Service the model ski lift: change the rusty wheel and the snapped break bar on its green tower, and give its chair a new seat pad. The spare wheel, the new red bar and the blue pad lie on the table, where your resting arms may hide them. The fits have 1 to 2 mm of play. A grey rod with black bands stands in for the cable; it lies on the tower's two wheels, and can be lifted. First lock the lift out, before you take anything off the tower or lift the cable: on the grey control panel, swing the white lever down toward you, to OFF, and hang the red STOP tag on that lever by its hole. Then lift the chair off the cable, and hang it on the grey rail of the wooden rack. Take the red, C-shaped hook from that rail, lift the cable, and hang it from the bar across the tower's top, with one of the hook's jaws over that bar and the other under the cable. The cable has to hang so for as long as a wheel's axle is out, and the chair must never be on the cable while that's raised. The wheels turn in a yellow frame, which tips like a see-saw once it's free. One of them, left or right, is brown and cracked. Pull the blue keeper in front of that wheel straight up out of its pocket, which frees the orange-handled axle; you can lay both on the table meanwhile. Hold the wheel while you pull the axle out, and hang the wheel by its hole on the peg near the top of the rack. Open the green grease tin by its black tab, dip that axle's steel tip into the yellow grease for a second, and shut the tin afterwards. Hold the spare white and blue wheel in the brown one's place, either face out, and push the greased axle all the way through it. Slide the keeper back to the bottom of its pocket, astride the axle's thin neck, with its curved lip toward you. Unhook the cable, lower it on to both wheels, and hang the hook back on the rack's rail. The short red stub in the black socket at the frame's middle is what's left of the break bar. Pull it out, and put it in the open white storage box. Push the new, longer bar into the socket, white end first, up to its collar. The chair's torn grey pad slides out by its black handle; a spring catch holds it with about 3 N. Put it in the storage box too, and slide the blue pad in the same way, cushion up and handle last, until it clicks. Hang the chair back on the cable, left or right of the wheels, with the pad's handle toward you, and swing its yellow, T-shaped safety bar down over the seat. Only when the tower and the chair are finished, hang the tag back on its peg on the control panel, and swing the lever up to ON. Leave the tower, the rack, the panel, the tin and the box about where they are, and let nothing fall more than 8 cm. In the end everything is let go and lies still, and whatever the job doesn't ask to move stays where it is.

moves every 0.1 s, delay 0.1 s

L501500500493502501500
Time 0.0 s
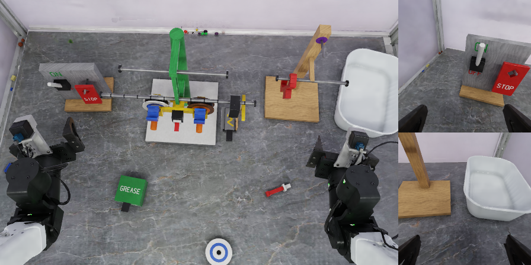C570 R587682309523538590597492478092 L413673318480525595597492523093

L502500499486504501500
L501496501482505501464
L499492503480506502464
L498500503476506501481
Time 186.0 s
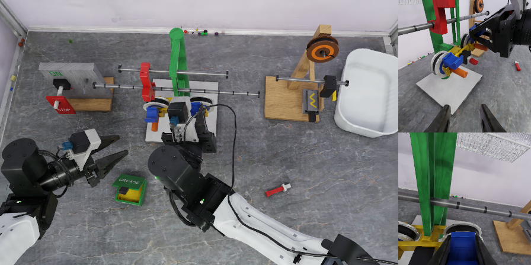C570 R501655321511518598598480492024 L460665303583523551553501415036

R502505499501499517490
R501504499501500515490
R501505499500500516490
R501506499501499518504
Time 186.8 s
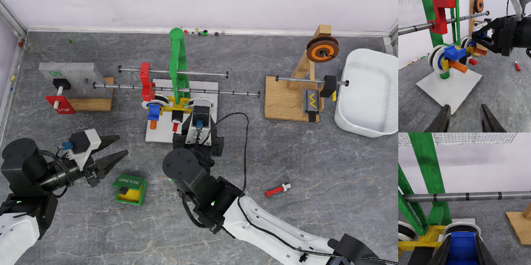C570 R504659321507519598599507492024 L460665303583523551553501415036

R500507499501499516504
R499507499500499517500
R499506499500499515490
R498507499500499512490
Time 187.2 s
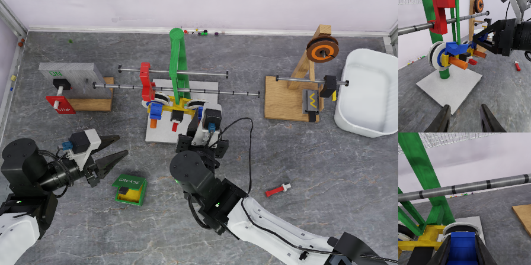C570 R505661321504519598598520492024 L460665303583523551553501415036

R497508499500499509490
R496509499500499507504
R496511499499499505500
R496514500499499504490
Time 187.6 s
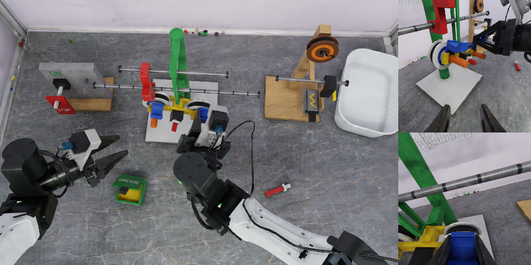C570 R505661320503518598596527492024 L460665303583523551553501415036

R496518500498499503490
R496520500498499503490
R496523500497499502504
R497526500497499501500
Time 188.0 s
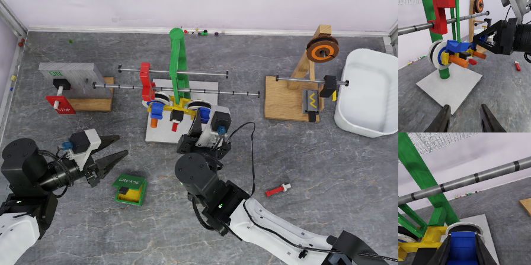C570 R505662320502517598594532492024 L460665303583523551553501415036

R497527500496499500490
R495529499496499500490
R494530499496499500490
R493531498496499500504
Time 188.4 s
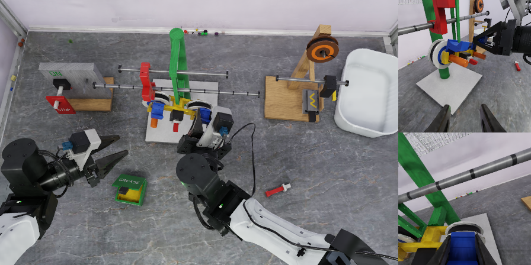C570 R505663321502517598593535492024 L460665303583523551553501415036

R491531497497498499500
R490529496497499499490
R491527495498499498490
R491525495498499498490
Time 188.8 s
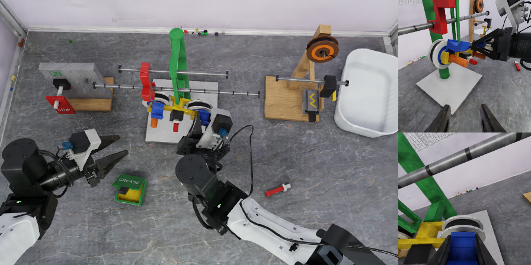C570 R504666321502518598593536492024 L460665303583523551553501415036

R492524495497499497504
R492524495496499497500
R493521496497498496490
R494519496497498497490
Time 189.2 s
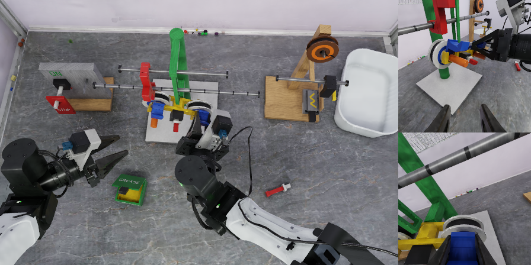C570 R504666321502517599593537492024 L460665303583523551553501415036

R495516497497498497490
R496513497498498497504
R496510498498498497500
R497508499498498497490
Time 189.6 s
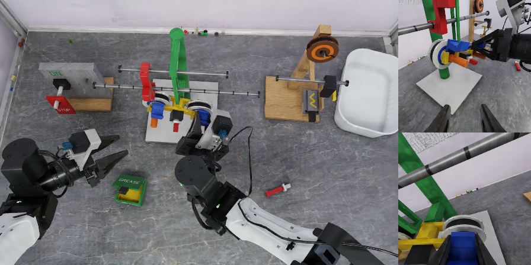C570 R504666321502517599593537492024 L460665303583523551553501415036

R498505499499498497490
R498504499499498497490
R497504498499498498504
R496504498
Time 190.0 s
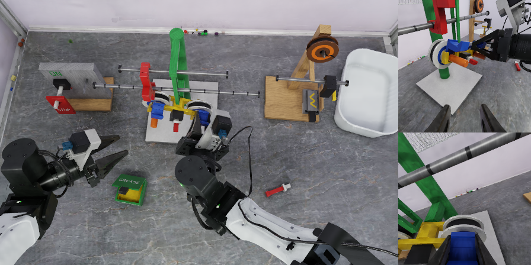C570 R504666321502517599593536492024 L460665303583523551553501415036

R496504498499498498490
R496504498
R496504498
R496504498499498499504
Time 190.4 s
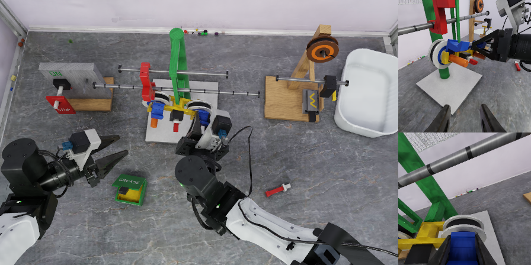C570 R504666321502517599593536492024 L460665303583523551553501415036

R496504498
R497504498499498499490
R497504498
R497504498
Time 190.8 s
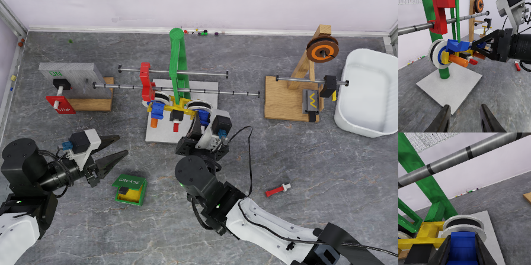C570 R504666321502517599593536492024 L460665303583523551553501415036

R497504498499499499504
R497504498
R498504499499499499490
R499504499
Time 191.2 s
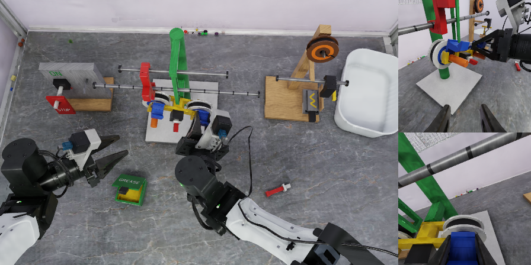C570 R504666321502517599593536492024 L460665303583523551553501415036

R499504499
R498504499499499499504
R498504499
R498504499499499499490
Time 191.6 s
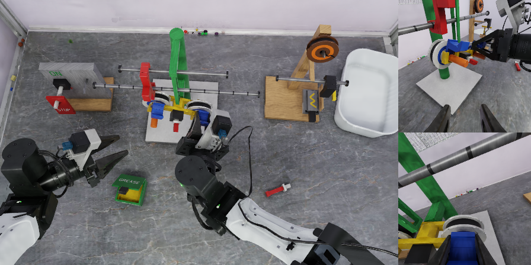C570 R504666321502517599593536492024 L460665303583523551553501415036

R498504499
R498504499
R499504499499499499504
R499504500
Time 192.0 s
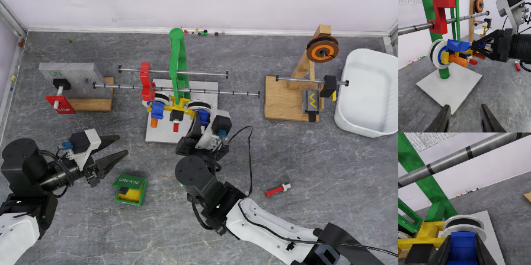C570 R504666321502517599593536492024 L460665303583523551553501415036

R499504500499500499490
R499504500
R499504500
R499504500499500499524 L492509495492492501500
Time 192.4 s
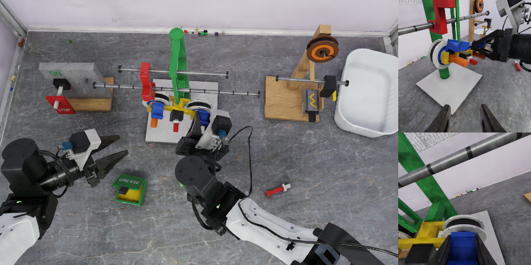C570 R504666321502517599593536492024 L460665303583523551553501415036

R500504500499500499524 L484518490483483503500
R501503488499501499517 L474514484480475505500
R502502476499503500500 L466508482480470508500
R504504463497503497500 L460497484482467509500
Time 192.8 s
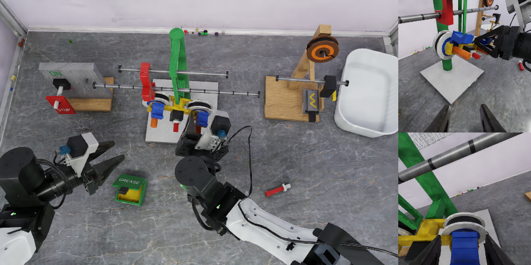C570 R503668318500519598594534493046 L456664299572531562566496425036

R506502457496503495500 L456493485482464510500
R505489463496503494500 L455493484481463510500
R504478471496504492500 L455491483482463510500
R499471482495504490500 L460482485488466508500
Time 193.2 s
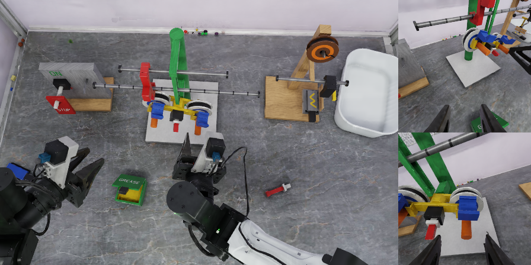C570 R501666306498523597596529495046 L444657294546543578587497450036

R494466489494503488500 L464474488493469507500
R487472495492503485500 L451486493498467504500
R485482497491502481500 L435501497502464501500
R481483499491502481500 L432514497503465499500
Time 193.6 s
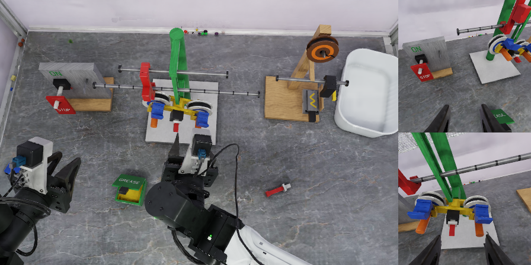C570 R495653304499529596598521495046 L433650292520545587597501477036

R477487501491502480500 L438517497503469499500
R475490503491502480500 L458507500505478500500
R475489504492502481500 L470500501506484500500
R476491505493502484500 L481496502505490501500
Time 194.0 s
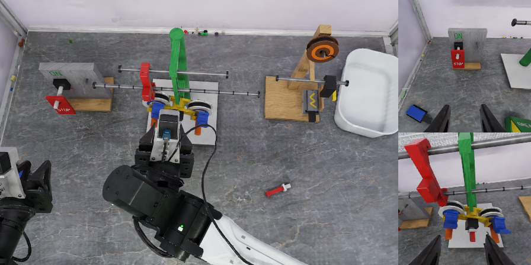C570 R484643307501536593599510495046 L418655291498544590600499502036

R475494506494501486500 L487495502504493501500
R479500513496501488500 L492493503502497501500
R481504519497501490500 L495493504500499502500
R488511523498501492500 L495493504
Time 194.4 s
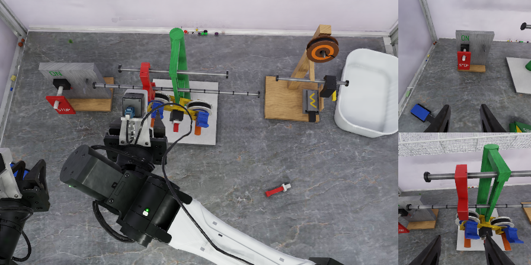C570 R474637311502538592600505496046 L417655291495543590600499505036

R492514525499501495500 L496493504
R501518528500502495500 L496491503
R502519529500502496500 L496491502502499502500
R501518527501502497500 L496491502502499502500
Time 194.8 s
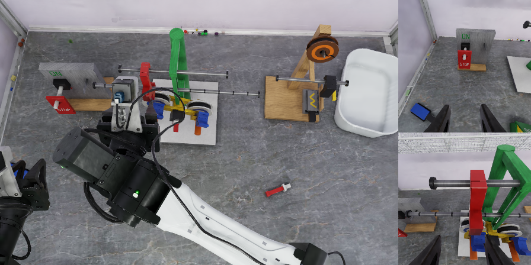C570 R474640317503540592600502496046 L417656291496544590600499505036

R499517525 L496491502502499502500
R497512518 L496491502502499502500
R497509512 L496491502502499502500
R501499504 L496492502
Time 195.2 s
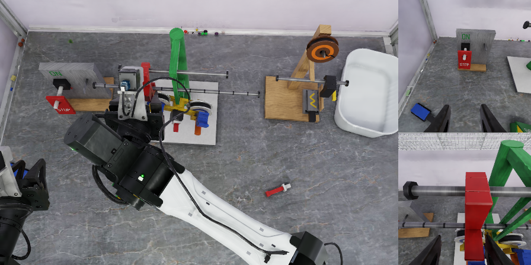C570 R475642322504540592600501496046 L416655291495544590600500506036

R507490500 L497494502
R507491500 L498497501
R507491500 L499498501
R507491500 L499498501
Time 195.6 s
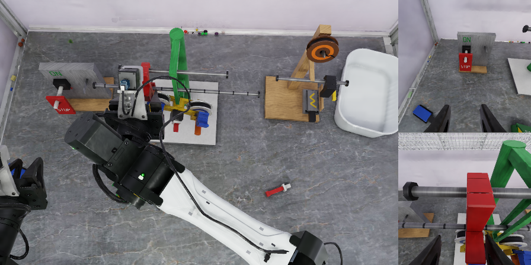C570 R475642322504540592600500496046 L416654291495543590600500506036

R507491500 L498499501
R507491500 L498499501
R507491500 L499499501
R506491500
R506493501
R506494501
R505494501
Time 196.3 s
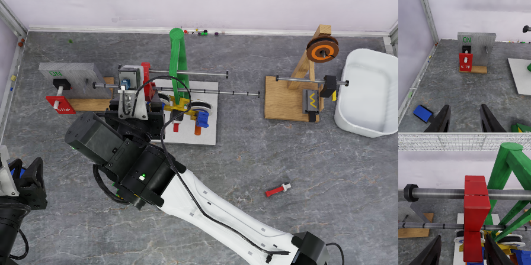C570 R475641322504540592600500496046 L416654292495543590600500506036

R505494501
R505494501
R505494501
R505494501 L499498501
R505493501 L499498500
R505494501
R505494501
R504494501
R504495502
R504496502
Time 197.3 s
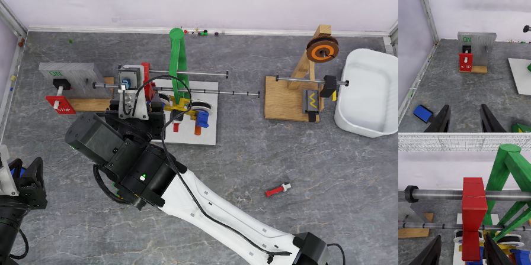C570 R475641322504540592600500496046 L416653292494543590600501506036

R504496502
R504496502
R504496502
R504496502
R504496502
R504496502
R504496502
R503496501
R502496500
R502496500
R502496500
R501494498501501501500
R501491497
R501491497
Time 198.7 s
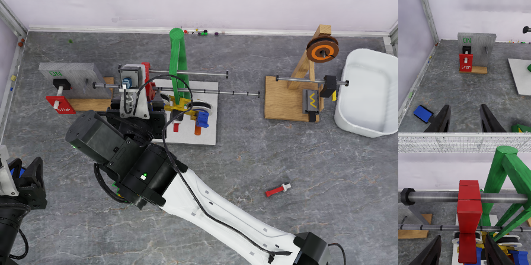C570 R476641322505540592600499495046 L416653292494543590600501506036

R500491498
R500493499
R500496500
R500496500
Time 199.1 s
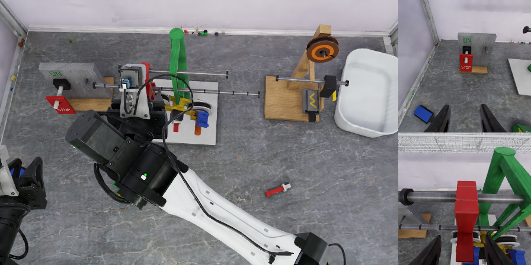C570 R477640322505540592600499495046 L416653292494543590600501506036

R500496500
R500497500
R500498500
hold
R499498500
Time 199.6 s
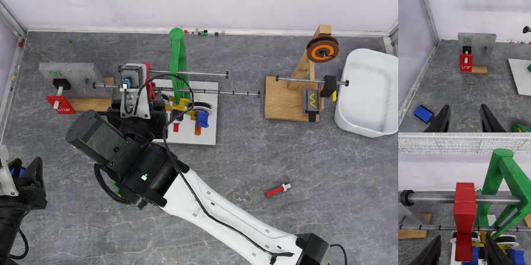C570 R477640322505540592600499495046 L416653292494543590600501506036

R499498500
R499497500
R499497500
R499498500
R499497500
R499497500
R499497501
R499497501
R499497500
R499497500
R499497500
R499497501
R499497501
R499497500
R499497500
R499498501
R499498501
R499498500
R499498500
R499498500501501501462
R499498500501501501462
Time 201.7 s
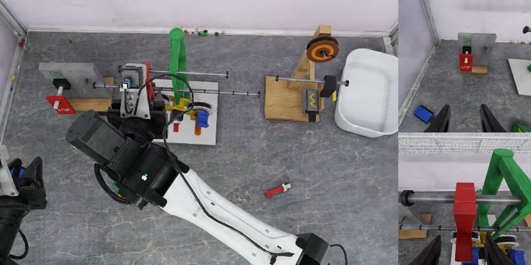C570 R477640322505540592600499495029 L416653292494542590600501506036

R499498500501501501480
R499499500501501501495
R499499500501501501495
R499498500501501501495
R498489499500498501490
